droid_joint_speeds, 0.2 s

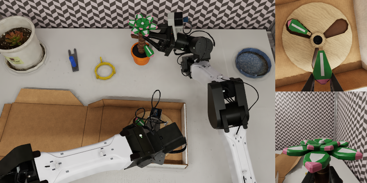R joints 12 160 123 79 -68 41, 558 -28 192, 8 96 25, 100 -8 -2, 24. L joints -65 106 79 -48 -15 -49, 207 -40 79, 32 -12 -94, -26 -96 3, 25. Camera -1 -5 851, 46 1 -89, 1 -100 0

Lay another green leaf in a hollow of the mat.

[0.00, 0.00, 0.00, 0.00, 0.00, 0.00, 0.87, 0.00, 0.00, 0.02, -0.03, 0.00, 0.00, 0.80]
